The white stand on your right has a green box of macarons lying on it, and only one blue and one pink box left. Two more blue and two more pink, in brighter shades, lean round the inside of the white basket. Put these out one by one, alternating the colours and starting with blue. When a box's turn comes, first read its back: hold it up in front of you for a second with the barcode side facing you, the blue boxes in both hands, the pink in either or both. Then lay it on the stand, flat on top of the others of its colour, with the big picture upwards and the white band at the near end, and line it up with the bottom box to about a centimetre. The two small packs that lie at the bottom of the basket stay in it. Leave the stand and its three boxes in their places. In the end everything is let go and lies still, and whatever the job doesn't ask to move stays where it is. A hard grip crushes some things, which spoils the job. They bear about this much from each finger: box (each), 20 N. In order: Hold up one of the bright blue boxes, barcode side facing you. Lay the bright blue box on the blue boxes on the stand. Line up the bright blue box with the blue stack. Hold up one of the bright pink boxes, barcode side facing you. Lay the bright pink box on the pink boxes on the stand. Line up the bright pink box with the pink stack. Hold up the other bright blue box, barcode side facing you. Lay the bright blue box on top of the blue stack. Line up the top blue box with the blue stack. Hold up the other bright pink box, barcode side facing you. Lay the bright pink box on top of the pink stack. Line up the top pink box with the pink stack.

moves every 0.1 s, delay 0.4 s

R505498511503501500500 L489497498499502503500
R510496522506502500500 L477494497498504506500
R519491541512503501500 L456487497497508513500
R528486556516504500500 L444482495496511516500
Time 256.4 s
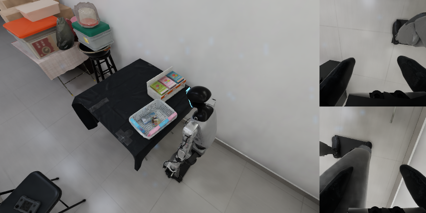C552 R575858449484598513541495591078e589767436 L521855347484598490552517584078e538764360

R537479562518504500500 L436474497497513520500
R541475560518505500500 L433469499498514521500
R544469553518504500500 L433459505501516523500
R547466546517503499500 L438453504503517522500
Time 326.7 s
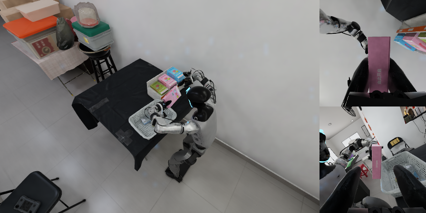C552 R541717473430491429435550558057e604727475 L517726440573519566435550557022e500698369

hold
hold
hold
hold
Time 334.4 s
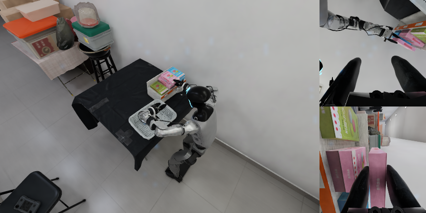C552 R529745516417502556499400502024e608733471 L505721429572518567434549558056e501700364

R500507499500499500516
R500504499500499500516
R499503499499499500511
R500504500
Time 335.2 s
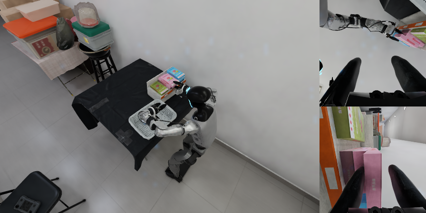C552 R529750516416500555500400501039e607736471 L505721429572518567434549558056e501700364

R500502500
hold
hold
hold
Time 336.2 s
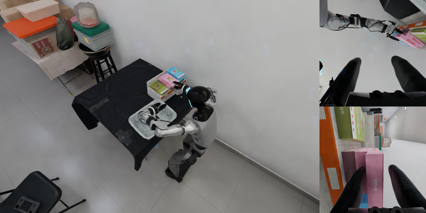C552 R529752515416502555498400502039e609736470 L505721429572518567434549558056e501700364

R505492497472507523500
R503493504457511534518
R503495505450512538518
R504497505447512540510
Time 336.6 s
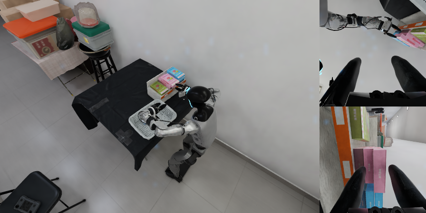C552 R535753509417503555500400506039e613736468 L505721429572518567434549558056e501700364

R504497505446512540500
R504498505449511538500
R503498503452510536500
R499498504466507526500
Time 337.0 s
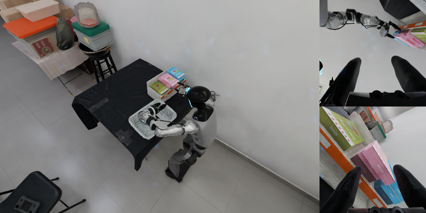C552 R536752511425503566544427553056e613743463 L505721429572518567434549558056e501700364

R496497506477504517500
R491497510490501508500
R488499513495501503500e482503507
R487500512
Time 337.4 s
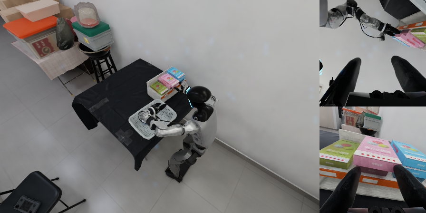C552 R537752512431513572571489570056e609751460 L505721429572518567434549558056e501700364

R487501509
R491501506
R492501503
R495501501
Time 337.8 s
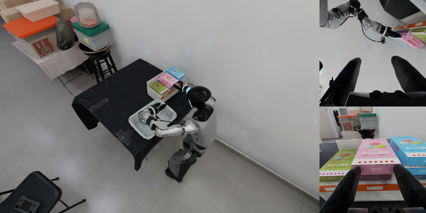C552 R533750517432513572573502569056e604753461 L505721429572518567434549558056e501700364

R496500499
R504497492
R510495486
R514487481
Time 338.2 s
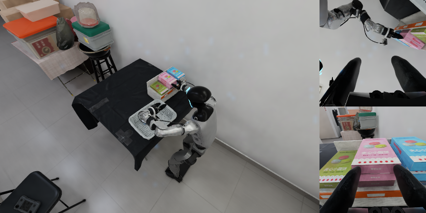C552 R531750519432515572573502568056e602753462 L505721429572518567434549558056e501700364

R515479480
R511477483
R508479486
R503486492
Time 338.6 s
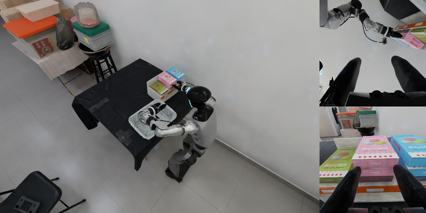C552 R535751516432516572573501568056e604753461 L505721429572518567434549558056e501700364

R501493495
R500498497
R500499498
R499499498
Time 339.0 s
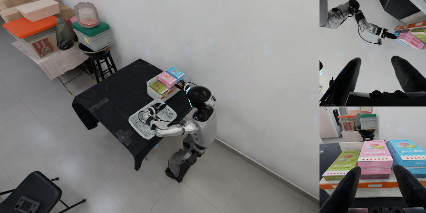C552 R538744512432514572573501569056e608752460 L505721429572518567434549558056e501700364

R499499498
R499499498
hold
hold
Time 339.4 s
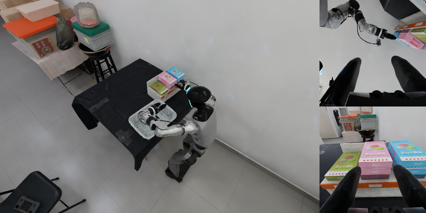C552 R538744512432514572573501569056e608752460 L505721429572518567434549558056e501700364

hold
hold
hold
hold
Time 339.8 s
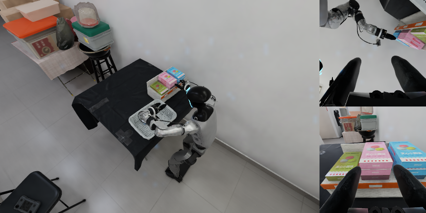C552 R538743511432514572572501569056e608751460 L505721429572518567434549558056e501700364

hold
hold
hold
hold
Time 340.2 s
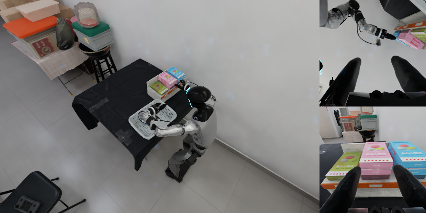C552 R538743511432514572572501569056e608751460 L505721429572518567434549558056e501700364

hold
hold
hold
hold
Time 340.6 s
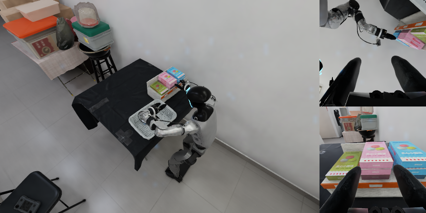C552 R538743511432514572572501569056e608751460 L505721429572518567434549558056e501700364

hold
hold
hold
hold
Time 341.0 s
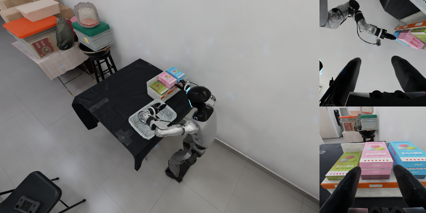C552 R538743511432514572572501569056e608751460 L505721429572518567434549558056e501700364

done
